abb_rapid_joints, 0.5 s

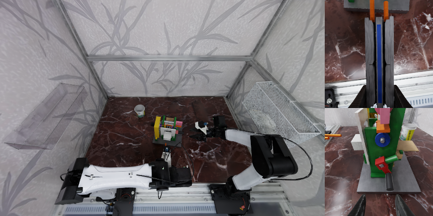R joints 4 96 43 -7 -67 -57, 306 -133 110, 16 93 -34, 99 -17 0, 44. L joints -85 83 67 -67 -21 -77, 83 44 150, 36 -7 -93, -13 -99 2, 36. Camera -51 61 800, 64 -1 -77, -1 -100 0
T_ROB_R: MoveAbsJ [3.6,96.3,43.0,-6.7,-66.6,-57.3], vmax, fine, tool0;
T_ROB_R: g_MoveTo 43.9;
T_ROB_L: MoveAbsJ [-84.6,83.1,66.9,-67.5,-20.5,-76.7], vmax, fine, tool0;
T_ROB_L: g_MoveTo 36.2;

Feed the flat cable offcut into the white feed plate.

T_ROB_R: g_MoveTo 44.3;
T_ROB_L: MoveAbsJ [-81.5,88.1,64.9,-65.9,-23.7,-69.7], vmax, fine, tool0;
T_ROB_L: g_MoveTo 24.8;
